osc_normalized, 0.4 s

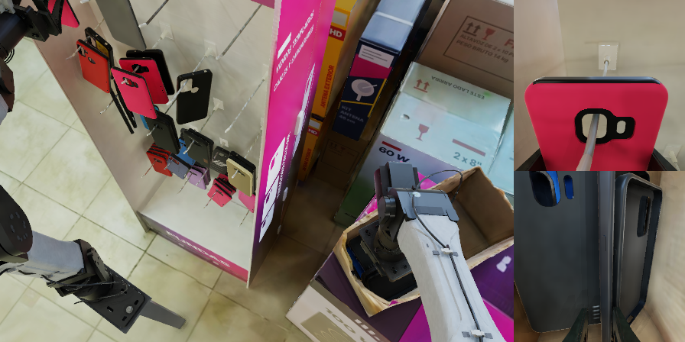R 334 -146 73, 1 -15 -99, -52 -84 12, 22. L 352 600 345, 97 23 -2, 23 -97 0, 76. Camera 65 -33 809, 37 24 -90, 54 -84 0

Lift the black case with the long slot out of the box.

[-0.001, 0.000, 0.004, 0.000, 0.000, 0.000, 0.54, 0.066, 0.012, -0.004, 0.000, 0.000, 0.000, -0.31]
